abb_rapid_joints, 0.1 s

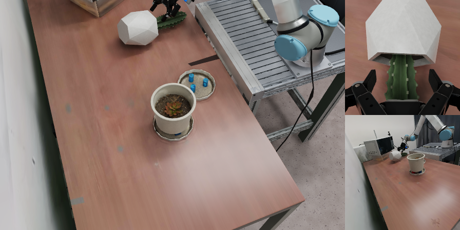R joints -70 -52 108 -150 -39 95, 525 -444 101, 75 22 -63, 29 -96 0, 87. Camera 895 734 1153, -19 -51 -84, -93 36 0
MoveAbsJ [-70.0,-51.5,107.6,-150.2,-38.5,94.9], vmax, fine, tool0;
g_MoveTo 87.0;

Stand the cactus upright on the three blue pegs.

MoveAbsJ [-69.4,-49.7,107.2,-152.3,-38.6,95.8], vmax, fine, tool0;
g_MoveTo 87.6;
